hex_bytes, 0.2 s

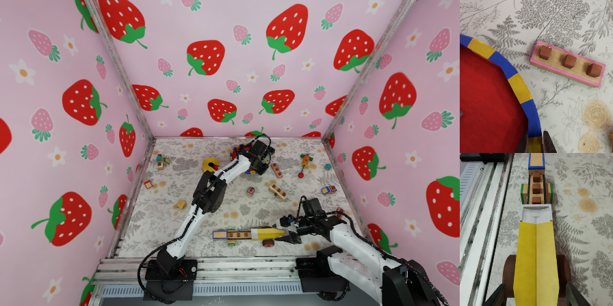R 208 822 238, -83 55 -2, -2 1 100, 50. L 193 843 586, 47 82 34, 61 -2 -79, 12. Camera 904, 1 78 63, 100 -2 0

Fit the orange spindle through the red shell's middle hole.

7FD8088027FA80C7F67287DB8068127F97E77F8FFF
